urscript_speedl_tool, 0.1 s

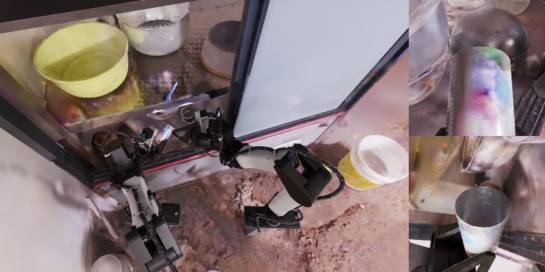R -81 732 418, -92 21 32, 29 93 22, 78. L -156 758 418, 54 26 80, 82 4 -57, 46. Camera 909, 2 87 49, 100 -2 0

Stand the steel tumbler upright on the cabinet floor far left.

speedl(in_tool([0.027, -0.030, 0.040, 0.20, 0.14, -0.06]), a=5) # right
rq_move(46) # right
speedl(in_tool([-0.005, 0.001, 0.002, 0.00, 0.00, 0.00]), a=5) # left
rq_move(158) # left
